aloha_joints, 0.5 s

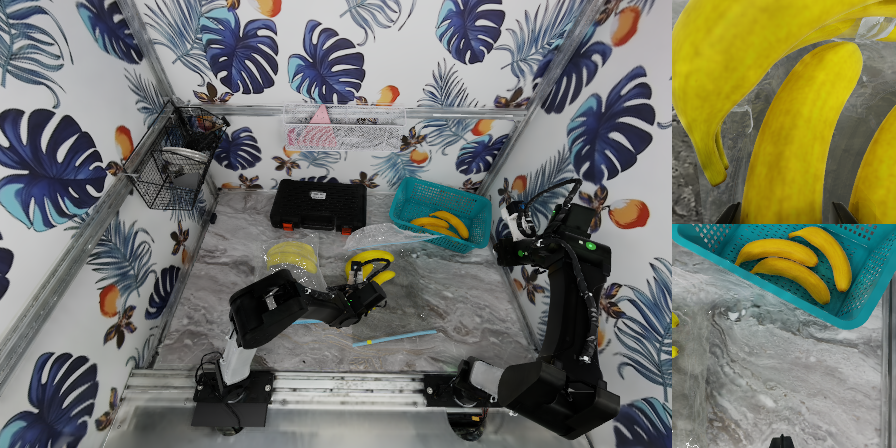R joints -27 69 79 -65 -22 -27, 287 -377 285, 62 10 -78, 14 -99 -1, 0. L joints -62 113 56 3 -33 -47, 287 -33 23, 70 -17 -69, -11 -99 12, 45. Camera -122 48 878, 63 -1 -78, 1 -100 2
[-1.083, 1.977, 0.984, 0.048, -0.569, -0.821, 0.48, -0.466, 1.206, 1.378, -1.142, -0.379, -0.477, 0.00]

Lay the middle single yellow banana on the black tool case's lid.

[-1.071, 1.984, 0.987, 0.041, -0.554, -0.811, 0.27, -0.466, 1.206, 1.378, -1.142, -0.379, -0.477, 0.00]
